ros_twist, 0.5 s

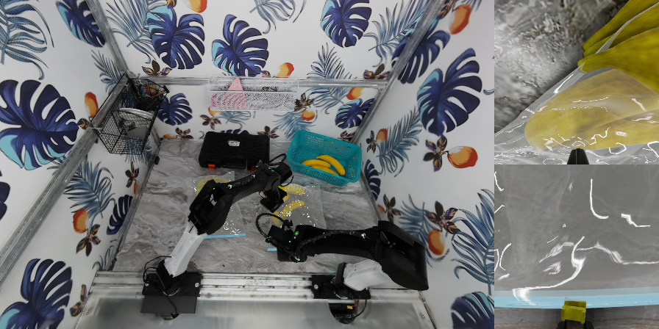R 112 -125 20, 14 -2 -99, 0 -100 2, 11. L 288 -92 63, -10 -30 -95, 70 -69 15, 0. Camera -122 48 878, 63 -1 -78, 1 -100 2

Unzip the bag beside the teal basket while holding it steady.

right_twist: {linear: {x: 0.001, y: 0.031, z: 0.000}, angular: {x: 0.00, y: 0.00, z: 0.00}}
right_gripper: {position: 0.000}
left_twist: {linear: {x: 0.001, y: 0.000, z: 0.000}, angular: {x: 0.00, y: 0.00, z: 0.00}}
left_gripper: {position: 0.000}
